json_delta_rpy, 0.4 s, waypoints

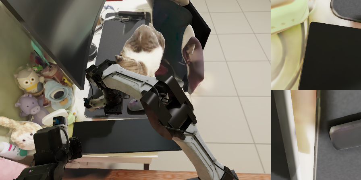R 334 52 45, -12 1 -99, 98 -17 -12, 2. L 236 228 67, 58 1 -81, 2 -100 0, 13. Camera 13 -4 695, 54 -5 -84, -17 -98 -5

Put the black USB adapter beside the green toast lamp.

{"right": {"position": {"x": -5.8, "y": 5.2, "z": -25.9}, "rotation": {"roll": -0.7, "pitch": 1.3, "yaw": -0.6}}, "left": {"position": {"x": 1.0, "y": -0.4, "z": 0.4}, "rotation": {"roll": 0.0, "pitch": -0.3, "yaw": 0.1}, "grip": 0.13}}
